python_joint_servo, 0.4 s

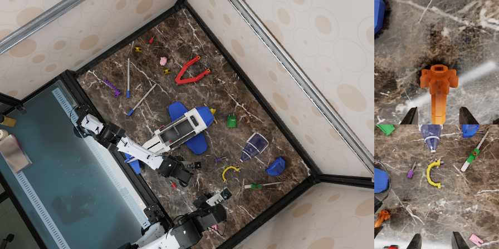R joints -6 65 73 -64 -5 -11, 274 -325 263, 54 4 -84, 8 -100 1, 30. L joints -65 137 115 -59 -6 -34, 228 -142 41, 15 -9 -98, -51 -86 0, 40. Camera 262 -157 1346, 9 12 -99, 81 -59 0
right.servo_j([-0.113, 1.139, 1.276, -1.124, -0.088, -0.200])
right.gripper.move(0.030)
left.servo_j([-1.140, 2.396, 2.012, -1.033, -0.099, -0.600])
left.gripper.move(0.040)

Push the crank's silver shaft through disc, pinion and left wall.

right.gripper.move(0.031)
left.servo_j([-1.135, 2.435, 2.017, -1.022, -0.082, -0.598])
left.gripper.move(0.039)
